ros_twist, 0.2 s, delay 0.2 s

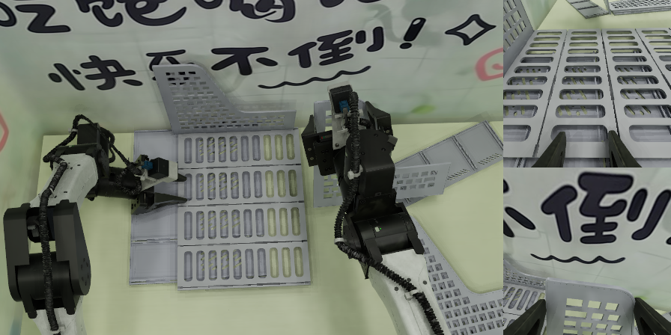R 442 -182 267, 92 3 -38, 11 -97 20, 84. L 418 98 25, 0 -90 -44, -100 0 0, 40. Camera 56 -22 1050, 36 -2 -93, -5 -100 0

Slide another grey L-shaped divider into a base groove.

right_twist: {linear: {x: 0.005, y: 0.007, z: -0.018}, angular: {x: 0.01, y: -0.29, z: -0.02}}
right_gripper: {position: 0.070}
left_twist: {linear: {x: 0.000, y: 0.000, z: 0.000}, angular: {x: 0.00, y: 0.00, z: 0.00}}
left_gripper: {position: 0.040}
